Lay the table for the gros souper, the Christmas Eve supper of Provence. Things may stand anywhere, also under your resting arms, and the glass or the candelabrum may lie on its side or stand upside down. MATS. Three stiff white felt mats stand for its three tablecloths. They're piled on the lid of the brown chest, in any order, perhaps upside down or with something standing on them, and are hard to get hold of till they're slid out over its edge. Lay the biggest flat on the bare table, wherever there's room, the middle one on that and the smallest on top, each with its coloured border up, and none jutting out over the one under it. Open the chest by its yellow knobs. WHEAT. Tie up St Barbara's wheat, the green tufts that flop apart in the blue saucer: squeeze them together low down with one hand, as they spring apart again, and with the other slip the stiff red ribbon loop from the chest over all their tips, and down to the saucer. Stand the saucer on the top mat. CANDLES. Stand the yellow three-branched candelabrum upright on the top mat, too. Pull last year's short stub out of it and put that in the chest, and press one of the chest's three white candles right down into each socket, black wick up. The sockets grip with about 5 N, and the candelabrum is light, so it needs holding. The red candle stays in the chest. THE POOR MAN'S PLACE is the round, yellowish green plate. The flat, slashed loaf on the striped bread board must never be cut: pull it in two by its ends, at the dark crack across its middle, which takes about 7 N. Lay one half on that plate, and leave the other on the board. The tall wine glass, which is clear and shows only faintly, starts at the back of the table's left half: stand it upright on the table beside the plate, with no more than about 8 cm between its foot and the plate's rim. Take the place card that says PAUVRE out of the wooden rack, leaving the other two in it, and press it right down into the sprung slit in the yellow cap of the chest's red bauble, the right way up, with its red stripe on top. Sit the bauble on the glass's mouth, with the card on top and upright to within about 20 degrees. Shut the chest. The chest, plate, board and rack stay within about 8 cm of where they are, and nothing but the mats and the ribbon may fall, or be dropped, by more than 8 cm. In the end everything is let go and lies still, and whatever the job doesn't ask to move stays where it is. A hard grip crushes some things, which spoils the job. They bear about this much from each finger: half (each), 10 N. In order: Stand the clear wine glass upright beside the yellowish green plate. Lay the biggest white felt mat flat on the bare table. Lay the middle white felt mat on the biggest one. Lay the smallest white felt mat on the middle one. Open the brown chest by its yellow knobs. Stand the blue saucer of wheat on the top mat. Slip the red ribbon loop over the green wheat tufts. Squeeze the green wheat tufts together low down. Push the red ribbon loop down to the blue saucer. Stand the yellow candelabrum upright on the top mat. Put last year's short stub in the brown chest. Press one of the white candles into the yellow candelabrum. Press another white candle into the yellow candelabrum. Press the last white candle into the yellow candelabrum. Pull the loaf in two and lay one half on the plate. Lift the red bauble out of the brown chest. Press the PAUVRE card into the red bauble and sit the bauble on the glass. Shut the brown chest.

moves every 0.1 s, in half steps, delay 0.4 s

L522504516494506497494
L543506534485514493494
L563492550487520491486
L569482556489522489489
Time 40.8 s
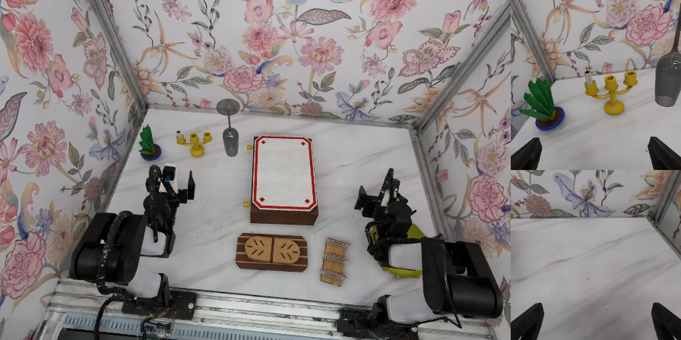C557 R596702364516530594599498484094 L434691374501509600598517498093

L571478554491522489494
L551490533491516491500
L551488535493516491489
L554486539493518491489
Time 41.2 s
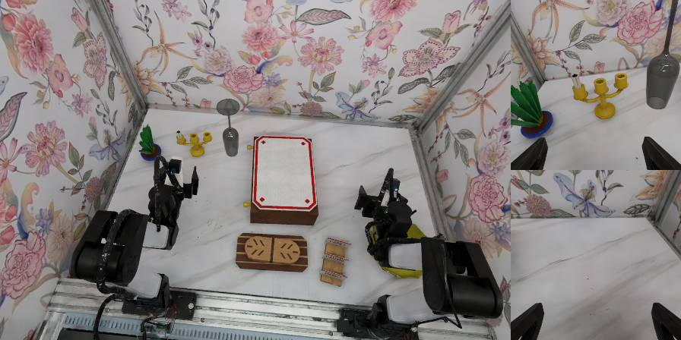C557 R596702364516530594599498484094 L440690380507513599598515491081

L567470552495522490494
L554472541497518490500
L554472539499518492488
L556476541497518492489
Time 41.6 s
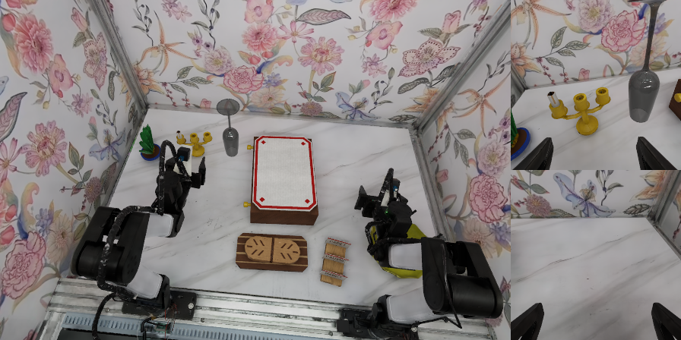C557 R596702364516530594599498484094 L448687386515515598598512483070

L563466550499520492494
L554464541501518492500
L547472534499516492489
L543482528497514492489
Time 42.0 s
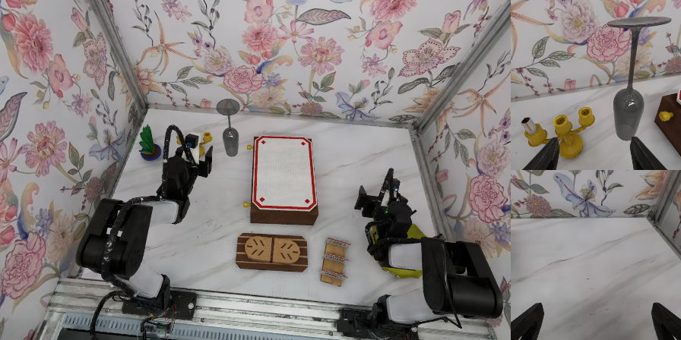C557 R596702364516530594599498484094 L456682394523514596597508476059

L543484526497514492494
L540482522497512494500
L534484519497512494500
L530484515499510494500
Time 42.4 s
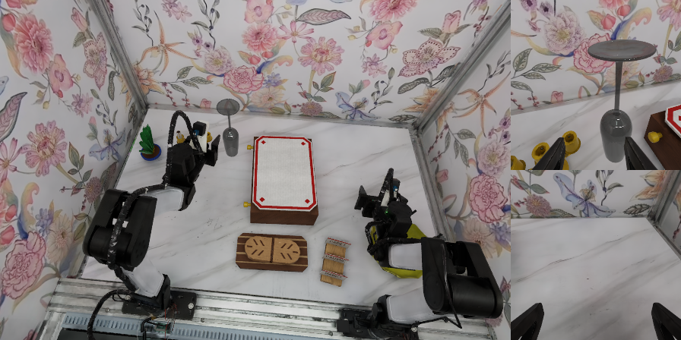C557 R596702364516530594599498484094 L463678401530513595595506469049

L523488512499508494500
L523490510500508496500
L525486512500508496500
L525482514500510496500
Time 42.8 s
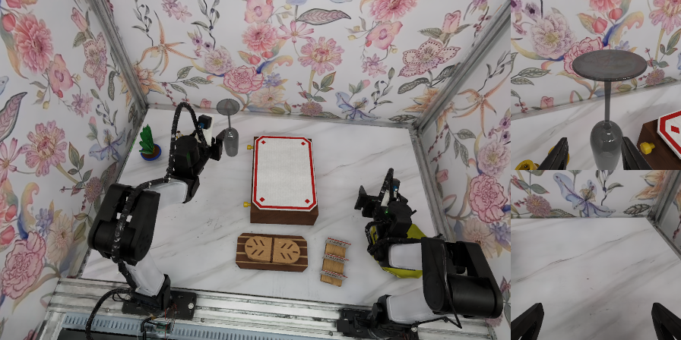C557 R596702364516530594599498484094 L467676404534513593594504465046

L523482512502508496500
L519488506502508496500
L514492503500506496500
L514492503500506496500
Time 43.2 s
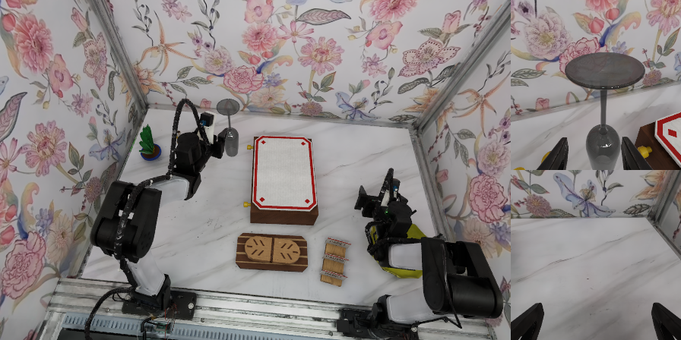C557 R596702364516530594599498484094 L469676406536514592593503464046

L512488503
L512486503
L510488501
L506494501
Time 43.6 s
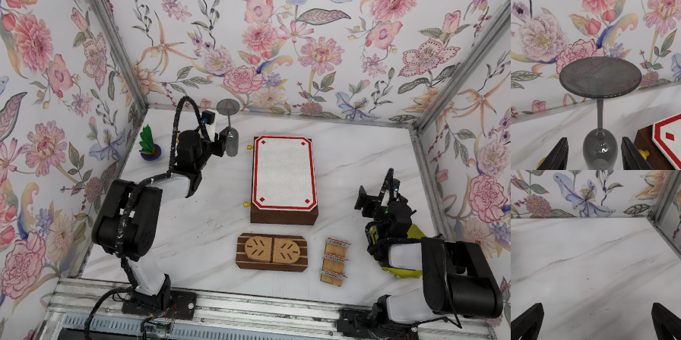C557 R596702364516530594599498484094 L470675407538514592592502462046

hold
hold
hold
hold
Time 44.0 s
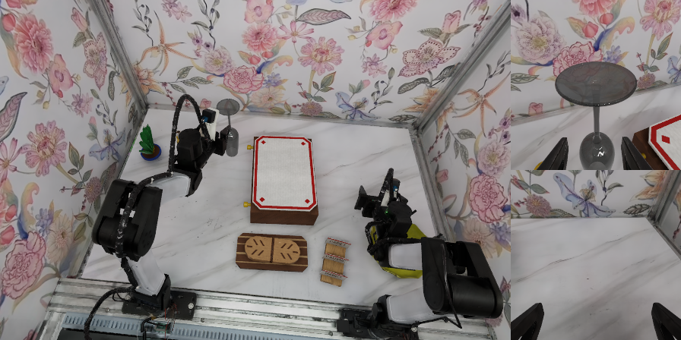C557 R596702364516530594599498484094 L471674407539513591592501460046

hold
L505502512
L510504525
L516506539
L518510547
L518510547
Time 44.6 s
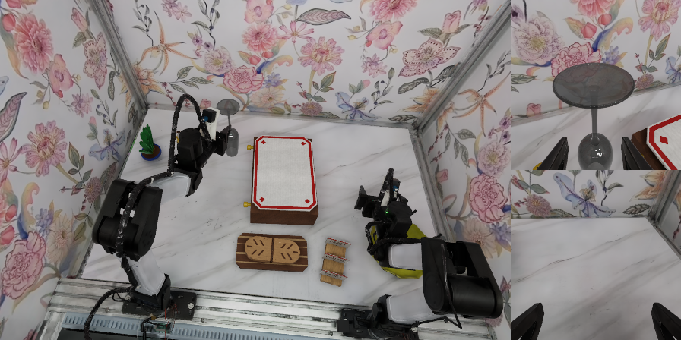C557 R596702364516530594599498484094 L472674407540513591591500460046

L516508543
L509506531
L504504524
L499502512
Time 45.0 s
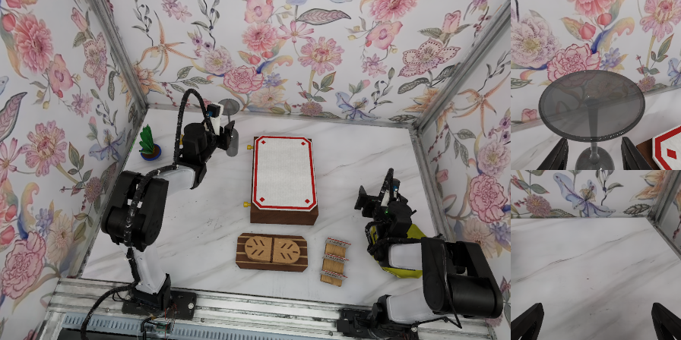C557 R596702364516530594599498484094 L475675414541513590591500459046

L499502506
L496502502500496500485
L496502502500496500485
L496500502500496500493
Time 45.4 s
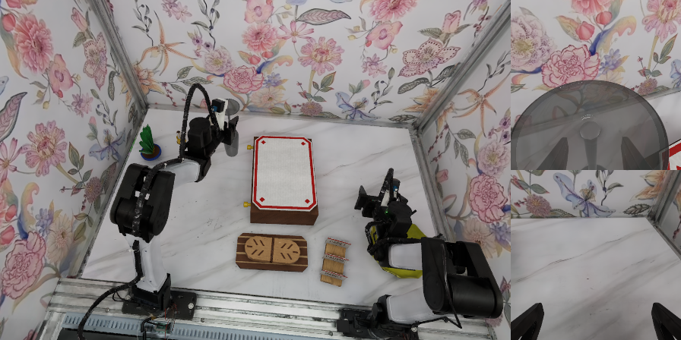C557 R596702364516530594599498484094 L477676419542513590591500458046

L496500502
hold
hold
L498500500500498500482
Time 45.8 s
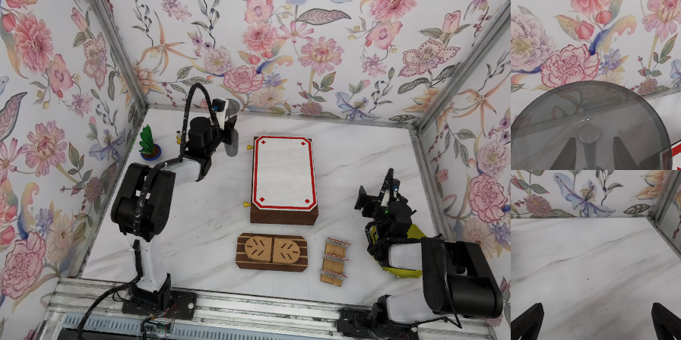C557 R596702364516530594599498484094 L477676419542513590591500458032

L500500500500498500482
L500500500500500500490
hold
hold
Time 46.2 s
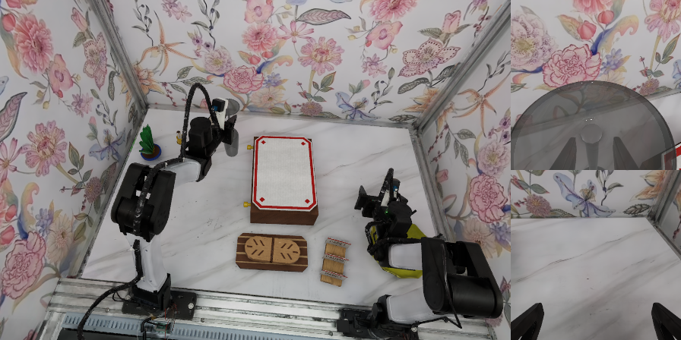C557 R596702364516530594599498484094 L477676420540513591591500459028

hold
L498500500500500500485
L498500500500500500485
L498500500500500500494
L498500500500500500494
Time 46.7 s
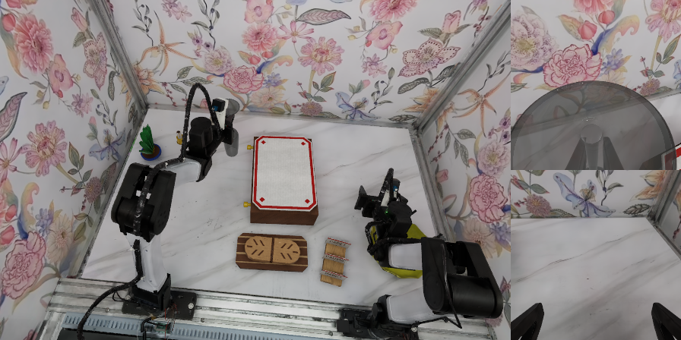C557 R596702364516530594599498484094 L477676420540513591592500460015

L498500500500500500494
hold
L500498498496500502494
L502482498
L502466496494502501494
L498440500493504493494
L496414504495506486494
L493390515500508474494
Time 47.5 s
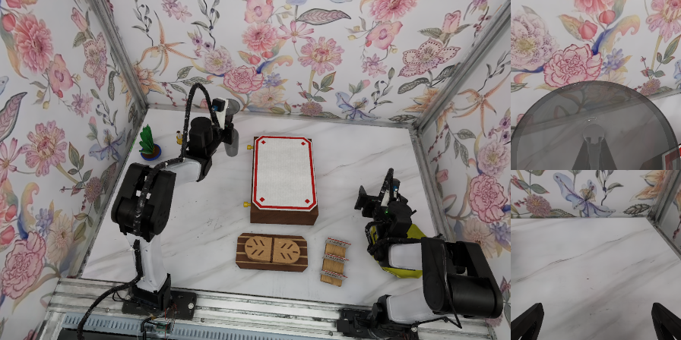C557 R596702364516530594599498484094 L477676420540513591592500460007

L482366526505508465494
L480370524509506465494
R496498502503502506500 L482374526507506463494
R492496503503504512500 L486388525503508462494
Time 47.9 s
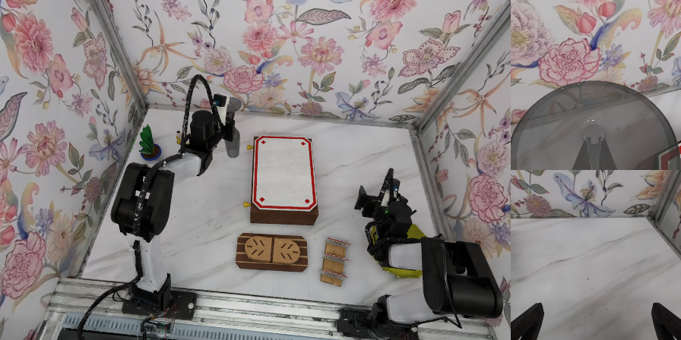C557 R596702364516530594599498484094 L478675422541520589591495459007

R492494503505504512500 L492406523503508466494
R479488508508506523500 L492410525501508462494
R463480511513506533500 L494418527496508460494
R469480511513506529500 L498436520495508468494
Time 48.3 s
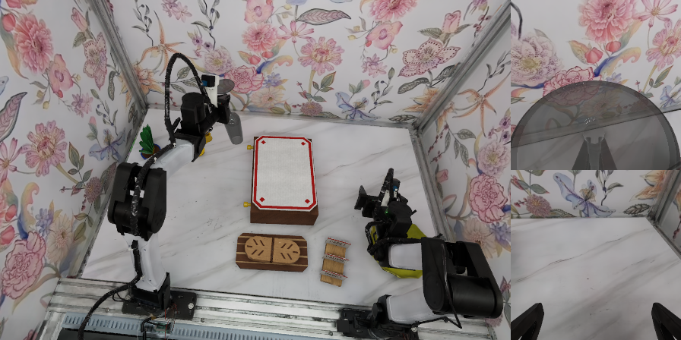C557 R596702364516530594599498484094 L475660427545513588589481458007

R463470513517508537500 L503424512497508466494
R455462518520508542500 L509416505497508462494
R438450522525508550500 L522406498496508454494
R434442522527508554500 L533400491496508452494
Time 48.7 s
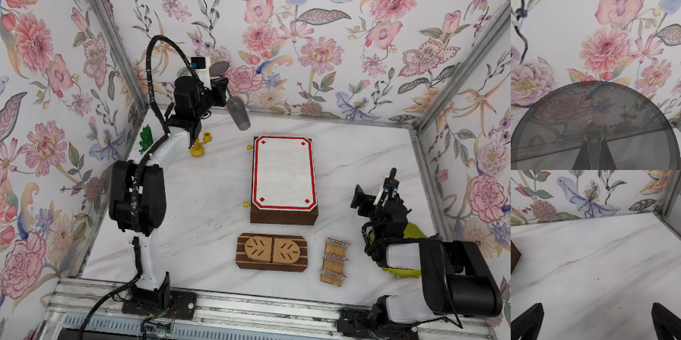C557 R593702364514530594598507484094 L474649432548507588584467457007

R438432524529512556500 L548404476493508450494
R440422526529512556500 L563410464491508451494
R464432523524512542500 L551432467495506464494
R466428521524512542500 L548432457495502464494
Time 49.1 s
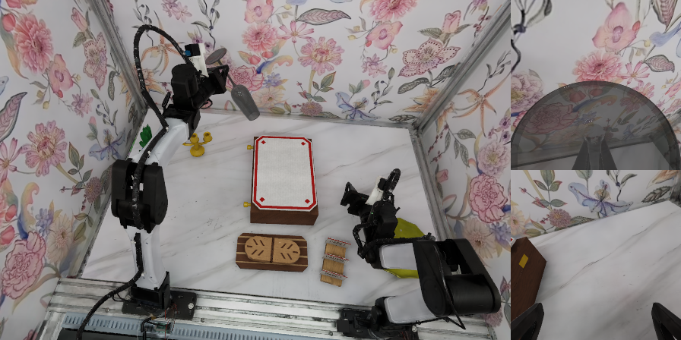C557 R582701365508528596595527484094 L475639435550501586575449457007

R461424518524514544500 L543418448497500462494
R461428516524510538500 L532414451503498466494
R455422514524510540500 L538410436503498464494
R455420514522512542500 L543410424502500460494
